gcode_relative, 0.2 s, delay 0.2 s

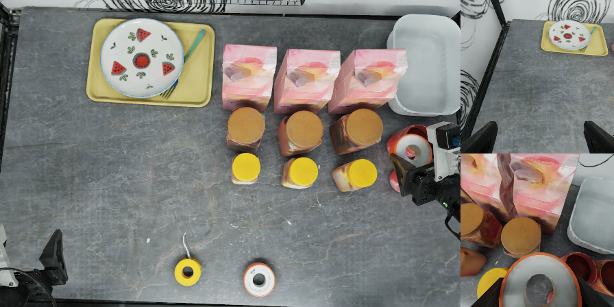R 390 -349 190, 69 28 -67, 35 -94 -2, 71. L 220 326 248, 78 8 -62, 10 -99 0, 89. Camera 277 3 865, 15 -1 -99, 2 -100 1

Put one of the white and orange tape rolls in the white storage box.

T1 G91 G1 X14.3 Y-10.5 Z-3.3 A-0.1 B0.0 C-1.9 S67.2
T2 G91 G1 X0.0 Y0.0 Z0.0 A0.0 B0.0 C0.0 S90.0
